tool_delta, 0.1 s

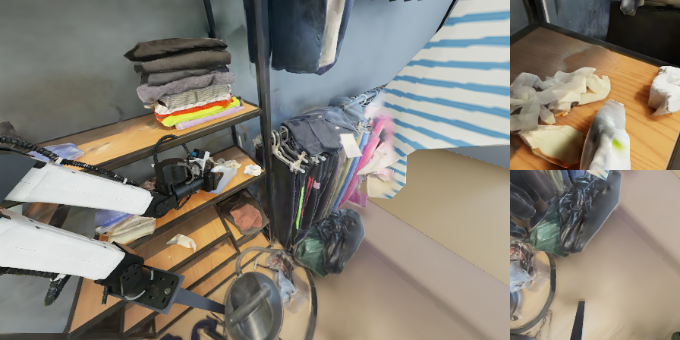R 517 169 170, 10 88 46, 98 -1 -21, 94. L -205 379 423, 40 37 84, 90 -1 -43, 61. Camera 768, -7 67 74, 99 11 0

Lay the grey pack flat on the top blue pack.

R500500500500500500501 L502502507499500500501
